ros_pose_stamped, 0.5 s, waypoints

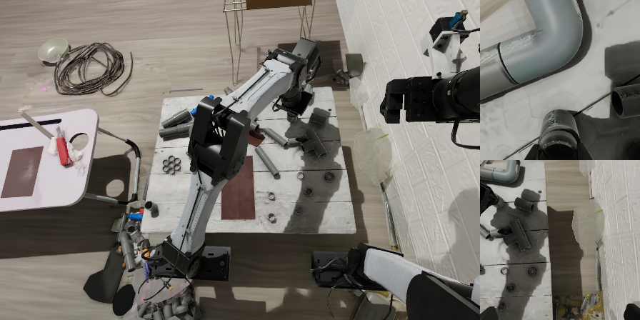R 273 -254 305, 45 1 -89, 0 -100 -1, 95. L 452 -70 51, 21 -14 -97, -53 -85 1, 28. Camera 0 0 700, 39 12 -91, 5 -99 -11
right_pose: {position: {x: 0.2730, y: -0.2538, z: 0.3055}, orientation: {x: -0.972, y: 0.004, z: -0.233, w: 0.005}}
right_gripper: {position: 0.0946}
left_pose: {position: {x: 0.4524, y: -0.0699, z: 0.0509}, orientation: {x: 0.953, y: -0.272, z: 0.123, w: 0.039}}
left_gripper: {position: 0.0284}

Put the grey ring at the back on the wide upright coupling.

right_pose: {position: {x: 0.2731, y: -0.2537, z: 0.3055}, orientation: {x: -0.972, y: 0.004, z: -0.233, w: 0.006}}
left_pose: {position: {x: 0.4532, y: -0.0704, z: 0.0515}, orientation: {x: 0.953, y: -0.273, z: 0.123, w: 0.040}}
left_gripper: {position: 0.0394}
